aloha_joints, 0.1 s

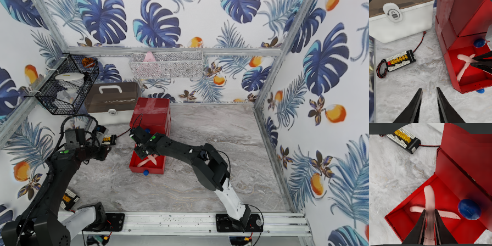R joints 57 125 104 -35 6 10, 320 153 105, 39 40 -83, 71 -70 0, 17. L joints 12 61 46 -38 18 21, 289 312 165, 62 -17 -77, -27 -96 0, 29. Camera -120 -64 872, 63 0 -78, 0 -100 0
[0.212, 1.069, 0.801, -0.664, 0.308, 0.375, 0.32, 0.994, 2.183, 1.812, -0.603, 0.112, 0.168, 0.18]

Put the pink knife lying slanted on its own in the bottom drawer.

[0.208, 1.072, 0.808, -0.665, 0.305, 0.372, 0.32, 0.985, 2.193, 1.809, -0.583, 0.106, 0.162, 0.00]
